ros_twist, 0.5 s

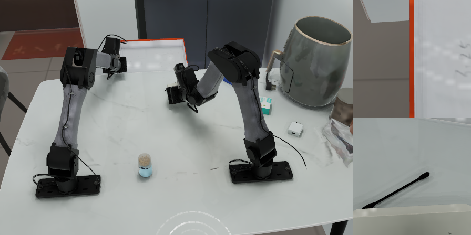R 426 -77 24, 82 21 -53, 24 -97 -1, 78. L 637 179 15, 77 -4 -64, -4 -100 2, 3. Camera -735 3 967, 73 -4 -68, -8 -100 -2

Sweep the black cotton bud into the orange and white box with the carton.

right_twist: {linear: {x: 0.180, y: 0.050, z: -0.024}, angular: {x: 0.02, y: -0.12, z: 0.00}}
right_gripper: {position: 0.076}
left_twist: {linear: {x: 0.000, y: 0.000, z: 0.000}, angular: {x: 0.00, y: 0.00, z: 0.00}}
left_gripper: {position: 0.001}
